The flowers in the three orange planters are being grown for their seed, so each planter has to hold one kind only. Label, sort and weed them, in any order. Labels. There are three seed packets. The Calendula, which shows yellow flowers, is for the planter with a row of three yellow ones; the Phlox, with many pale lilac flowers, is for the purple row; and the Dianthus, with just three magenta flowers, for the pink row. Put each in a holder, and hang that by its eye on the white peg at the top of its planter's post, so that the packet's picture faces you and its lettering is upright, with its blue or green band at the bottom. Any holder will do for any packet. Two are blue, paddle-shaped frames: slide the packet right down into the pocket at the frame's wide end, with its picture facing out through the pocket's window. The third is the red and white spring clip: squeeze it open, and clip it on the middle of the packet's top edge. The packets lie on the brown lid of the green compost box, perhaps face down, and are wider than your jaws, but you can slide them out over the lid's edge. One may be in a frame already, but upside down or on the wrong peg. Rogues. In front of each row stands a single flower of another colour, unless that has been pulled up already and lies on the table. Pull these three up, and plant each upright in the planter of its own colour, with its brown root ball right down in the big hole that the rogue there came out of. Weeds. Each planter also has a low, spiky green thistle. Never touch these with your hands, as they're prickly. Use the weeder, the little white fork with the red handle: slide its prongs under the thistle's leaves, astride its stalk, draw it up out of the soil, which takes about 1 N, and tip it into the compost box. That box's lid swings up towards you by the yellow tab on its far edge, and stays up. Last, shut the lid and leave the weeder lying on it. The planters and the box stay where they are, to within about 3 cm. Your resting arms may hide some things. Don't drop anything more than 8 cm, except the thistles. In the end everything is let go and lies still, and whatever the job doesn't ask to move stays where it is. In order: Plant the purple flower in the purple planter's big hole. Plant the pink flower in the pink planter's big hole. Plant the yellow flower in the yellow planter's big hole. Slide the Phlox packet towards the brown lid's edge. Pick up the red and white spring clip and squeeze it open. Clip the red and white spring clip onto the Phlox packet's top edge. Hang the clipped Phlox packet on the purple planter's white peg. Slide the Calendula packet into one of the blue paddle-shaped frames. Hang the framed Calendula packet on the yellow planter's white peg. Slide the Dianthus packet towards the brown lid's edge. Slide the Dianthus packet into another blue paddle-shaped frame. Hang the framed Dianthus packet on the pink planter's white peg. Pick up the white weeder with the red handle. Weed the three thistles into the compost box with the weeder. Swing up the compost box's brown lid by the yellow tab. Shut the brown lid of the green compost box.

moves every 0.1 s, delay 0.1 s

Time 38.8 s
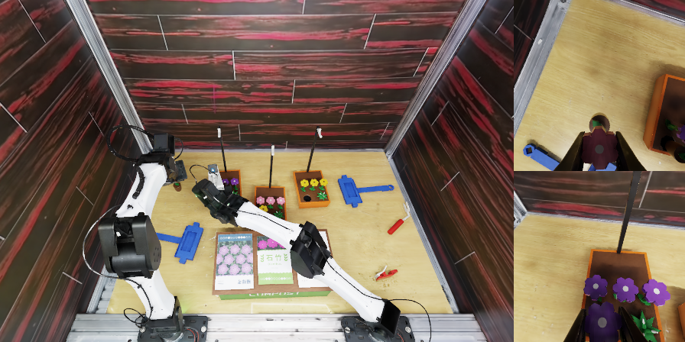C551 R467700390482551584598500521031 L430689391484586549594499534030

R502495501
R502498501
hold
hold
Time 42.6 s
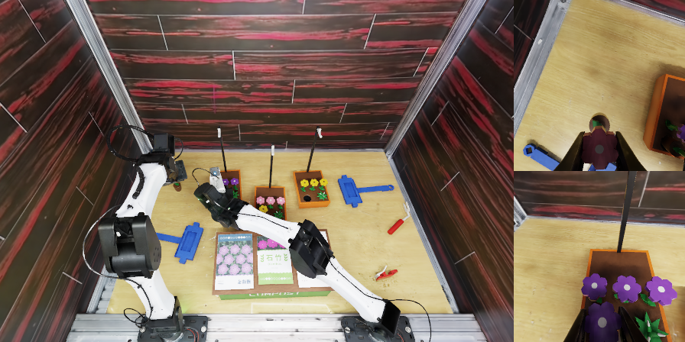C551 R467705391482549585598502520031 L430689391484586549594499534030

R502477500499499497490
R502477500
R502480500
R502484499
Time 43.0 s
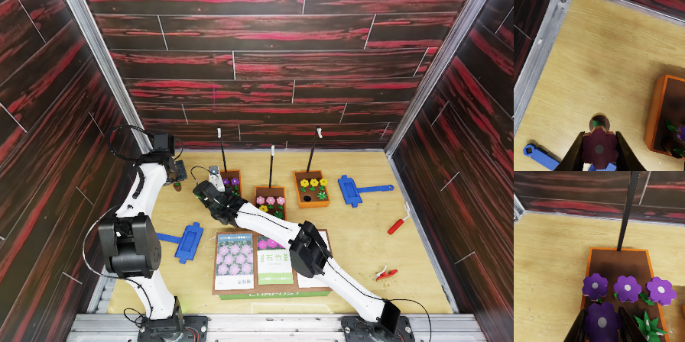C551 R467703391483551584598501520031 L430689391484586549594499534030

R501485500
R501485500
R501485500
R501485500
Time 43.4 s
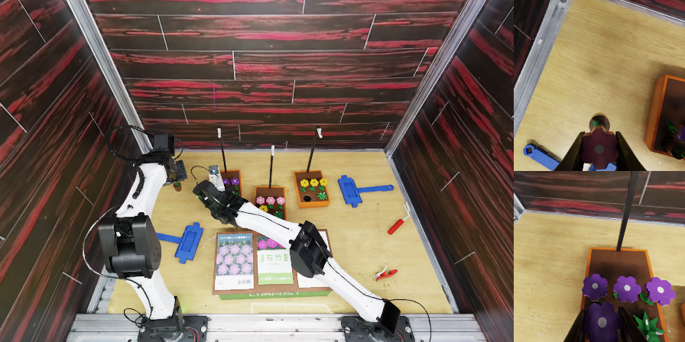C551 R468703391483551584598500520031 L430689391484586549594499534030

R500486500
R500487500
R500488500
R500490500
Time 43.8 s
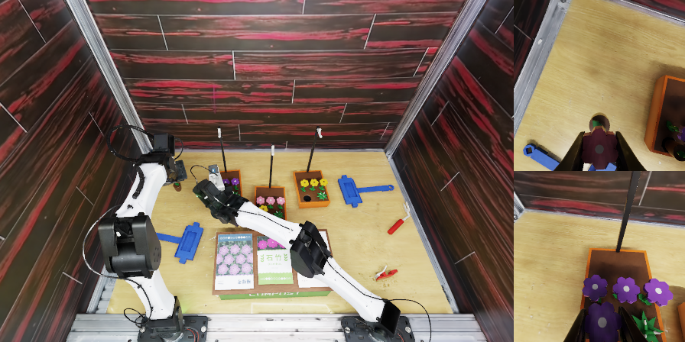C551 R468702391483552584598499521031 L430689391484586549594499534030

R500490501502501502490
R500490501502501502490
R500490501502501502490
R500491501502501502490
R500491501502501502490
R500491501
R499492500
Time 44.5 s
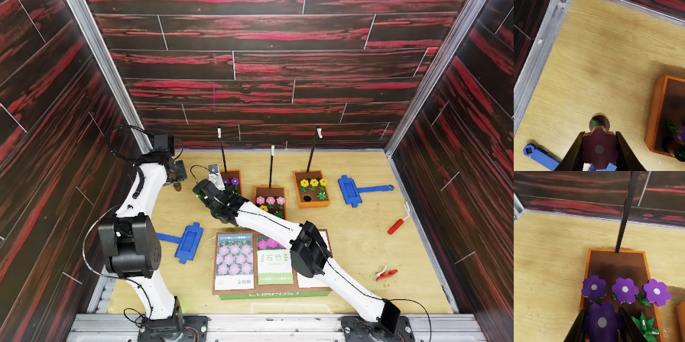C551 R468701391484551584598498520031 L430689391484586549594499534030

R498493500
R497495499
R497498499
R498501499
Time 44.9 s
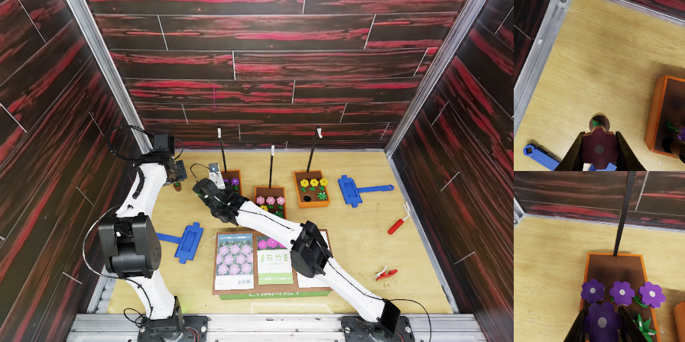C551 R468699391484550585598499520031 L430689391484586549594499534030

R499503500
R499503499
R498502499
R498502499
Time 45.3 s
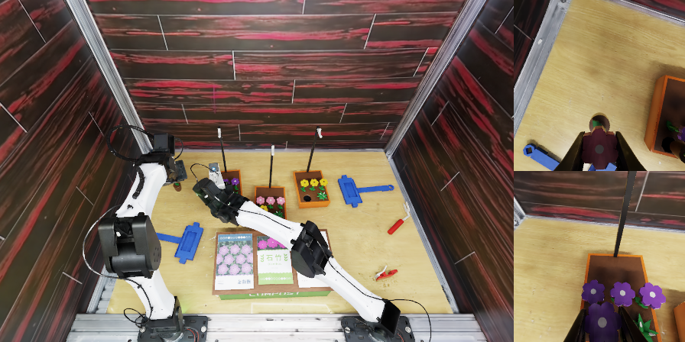C551 R468699391483550585598499520031 L430689391484586549594499534030

R499503499500500504490
R499505498502500508490
R499504497501500507490
R496496500502500508490
R494495501501500506490
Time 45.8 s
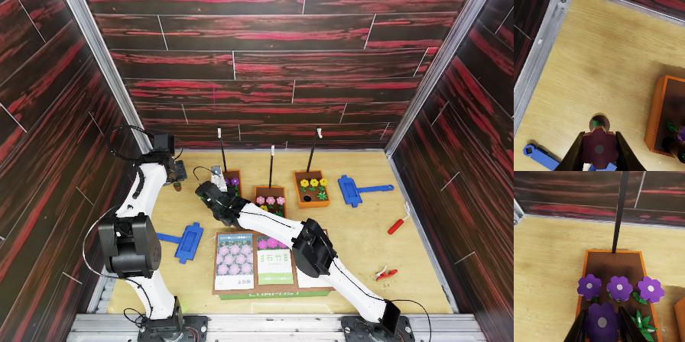C551 R469700390482548586598502519031 L430689391484586549594499534030

R496499500500499504490
R497500499
R498501500
R498499500
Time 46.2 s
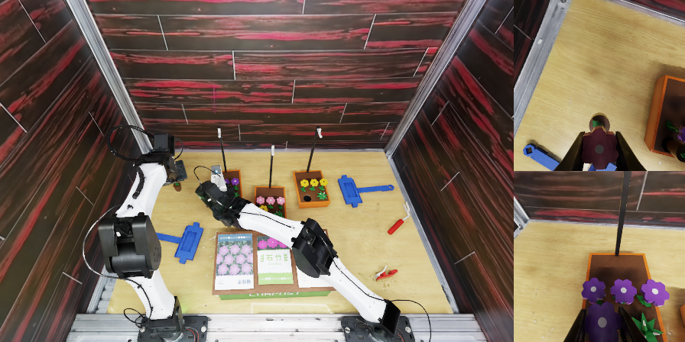C551 R469700390481547586598504520031 L430689391484586549594499534030

hold
hold
hold
hold
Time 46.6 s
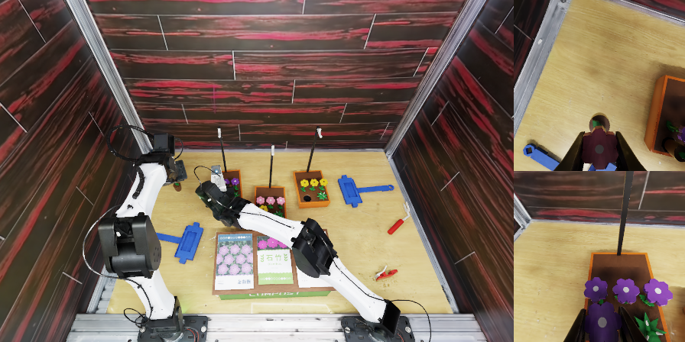C551 R468700390480547586598506520031 L430689391484586549594499534030

hold
R500501500
R499504499
R498506499
R499509500
R500513500
R501516500
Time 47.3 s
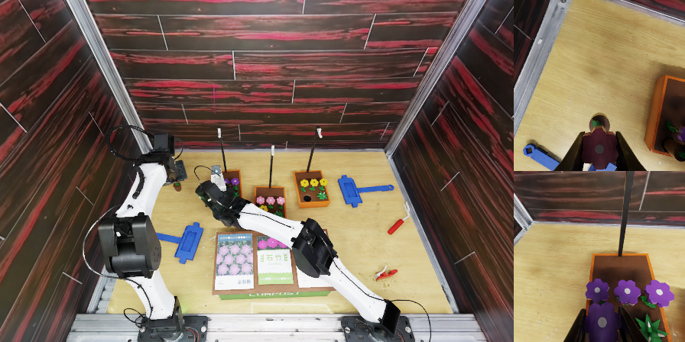C551 R468700391479547586598507520031 L430689391484586549594499534030

R501516500
R501515500
R500514500
R500517501
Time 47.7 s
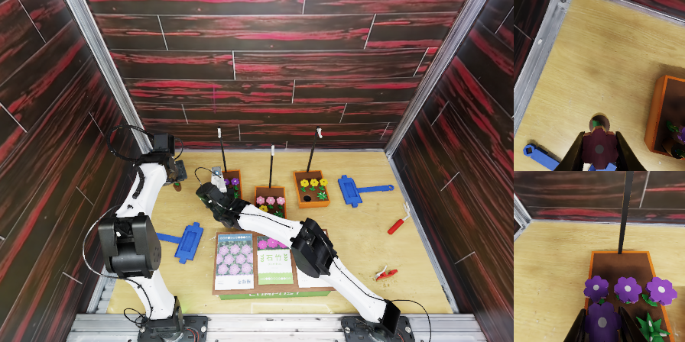C551 R468702390479547586598506520031 L430689391484586549594499534030

R500515501
R500517501
R500519501
R500521501
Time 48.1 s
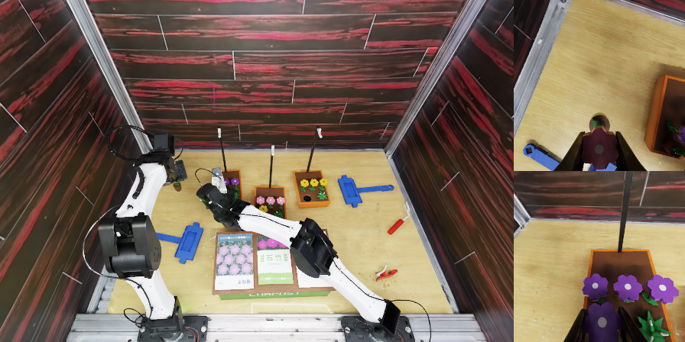C551 R468704390479547586598506520031 L430689391484586549594499534030

R500519501
R499516501
R499515501
R499514501
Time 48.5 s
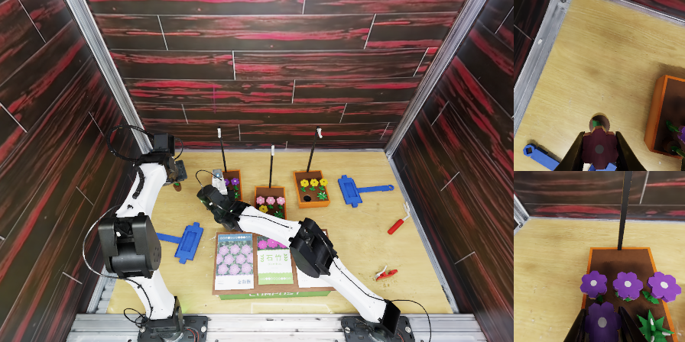C551 R468705390480547586598506520031 L430689391484586549594499534030

R499514501
R499514501
R499514501
R499513501
R499513500
R500513501
R500513500
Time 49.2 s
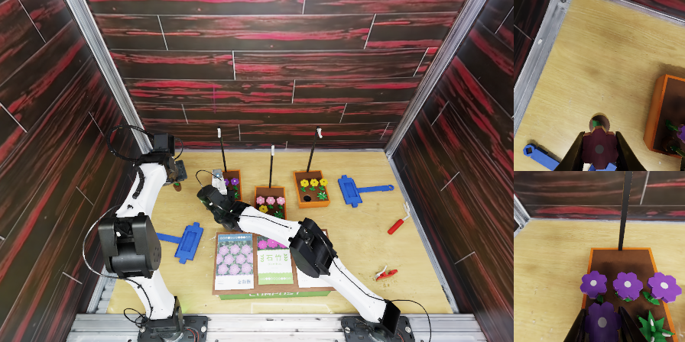C551 R468705391479546586598507520031 L430689391484586549594499534030

R501511500
R501507499
R502502499
R502499499
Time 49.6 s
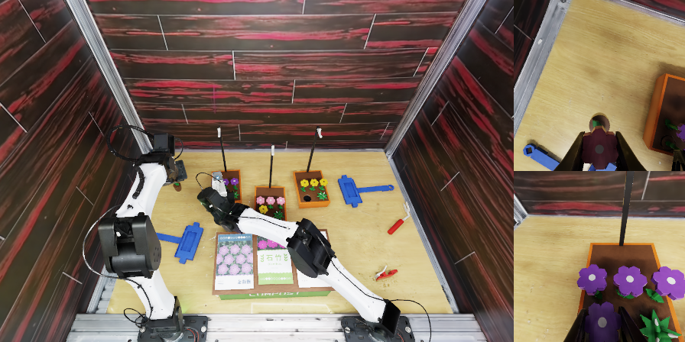C551 R467709391480546586598507520031 L430689391484586549594499534030

R502499499
R502499499
R501499499
R501499498
R502499499
R502499499
R502499499
R501499498
R502499499
R502499499
R502499499
R501499499500500499514
R502499499500501499513
R501499499500501499511
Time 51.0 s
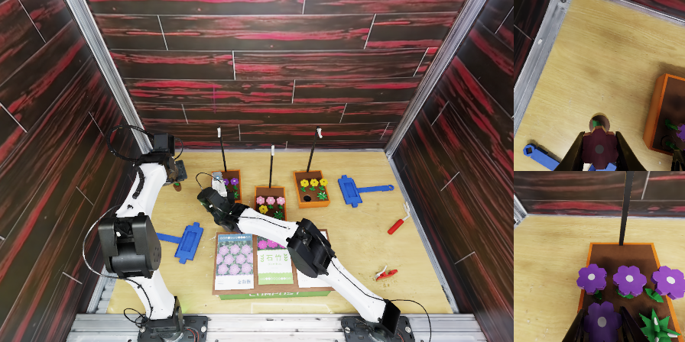C551 R468710391480548586598505520038 L430689391484586549594499534030

R498493502
R496489503503501504500
R496488503503501504500
R496489503503501504500
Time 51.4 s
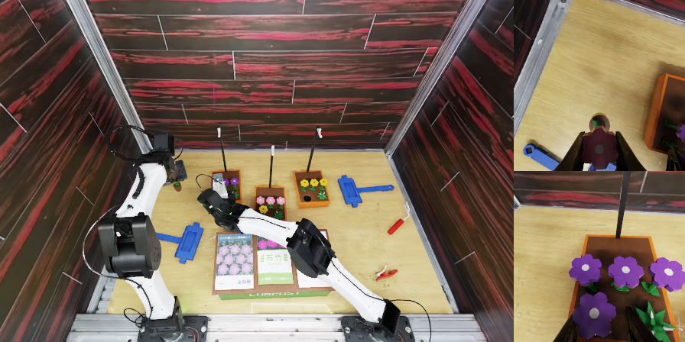C551 R469711390482550585598503520044 L430689391484586549594499534030

R497489503503501504500
R499488501501500501500
R502488499499500498500
R505482497497500497500
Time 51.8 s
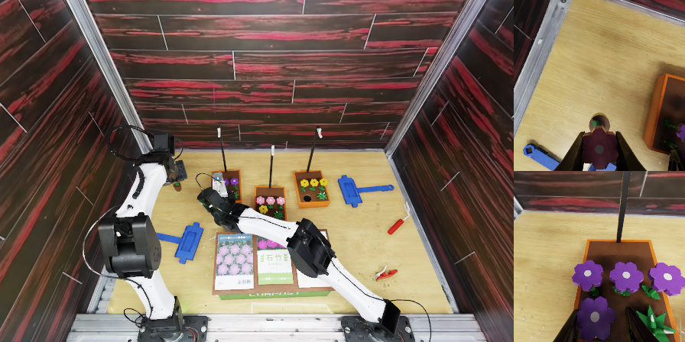C551 R468709390481548586598505519044 L430689391484586549594499534030

R507479495496500496500
R517479487490500498500
R525478480485499500500
R535480474481499499500
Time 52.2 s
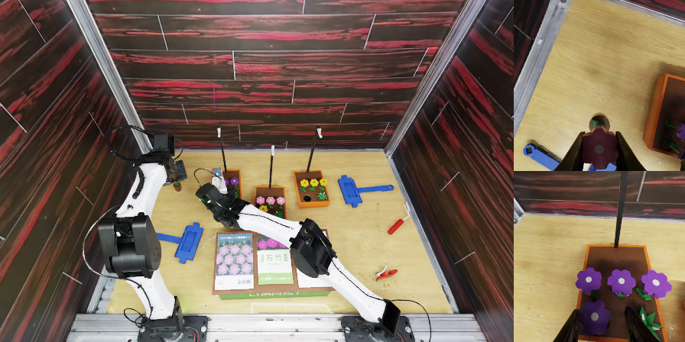C551 R471702388482552583598505518044 L430689391484586549594499534030

R540487471480498497500
R541500475480498494500
R545513476479499491500
R546519474478499490500
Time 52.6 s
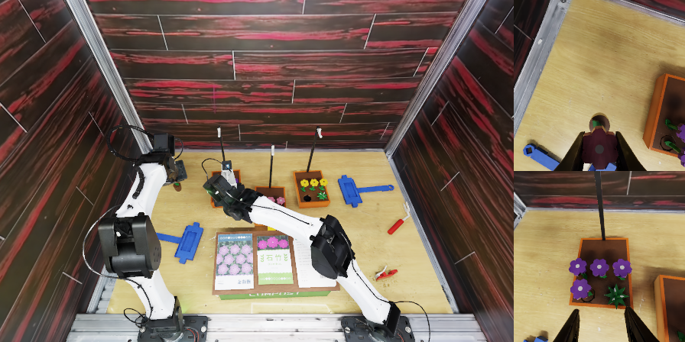C551 R481692382481563575598508518044 L430689391484586549594499534030

R548520471478500490500
R549515470478501491500
R548510470479502493500
R546509471481502494500
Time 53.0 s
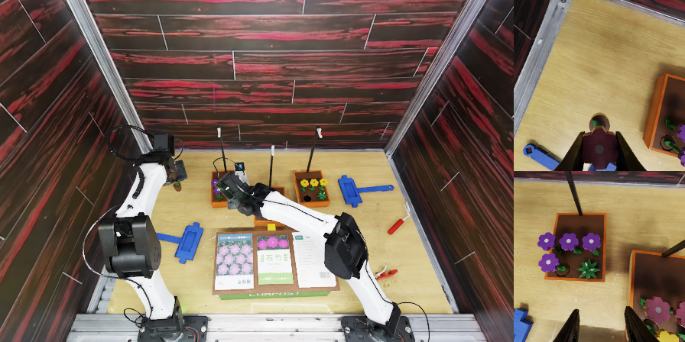C551 R493694375487576564599505515044 L430689391484586549594499534030

R537512475484502494500
R533516479486501494500
R529518482488501495500
R530520484489501495500
